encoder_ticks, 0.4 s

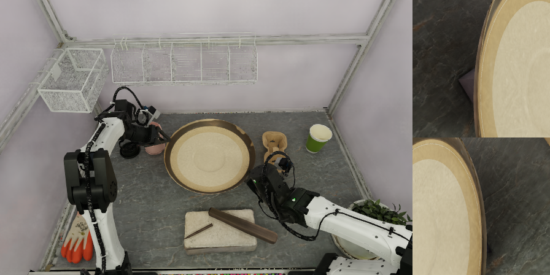R joints 45 71 42 -14 27 76, 296 -115 159, 78 15 -61, -37 -66 -65, 39. L joints 3 119 99 -53 48 9, 462 207 155, 24 -72 -65, -33 -69 65, 37. Camera -115 37 877, 63 1 -78, -1 -100 -2
2561,2851,2526,1894,2355,2918,39,2088,3397,3178,1445,2592,2156,37

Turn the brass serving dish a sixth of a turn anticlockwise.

2561,2852,2526,1892,2355,2918,38,2095,3420,3201,1473,2630,2135,38
